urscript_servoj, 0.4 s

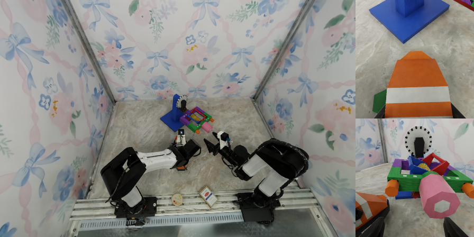R joints 35 98 10 88 -1 0, 300 -93 146, 81 59 0, 59 -81 -1, 66. L joints -55 91 46 -12 -39 -43, 286 72 93, 75 -1 -66, -1 -100 1, 58. Camera -123 113 859, 62 -3 -78, -5 -100 1
servoj([0.6064, 1.7084, 0.1727, 1.5314, -0.0185, 0.0010]) # right
rq_move(75) # right
servoj([-0.9628, 1.5812, 0.8042, -0.2095, -0.6786, -0.7511]) # left
rq_move(97) # left

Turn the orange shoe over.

servoj([0.6024, 1.7047, 0.1730, 1.5416, -0.0271, -0.0014]) # right
servoj([-0.9682, 1.6065, 0.7809, -0.1564, -0.6991, -0.7550]) # left
rq_move(208) # left
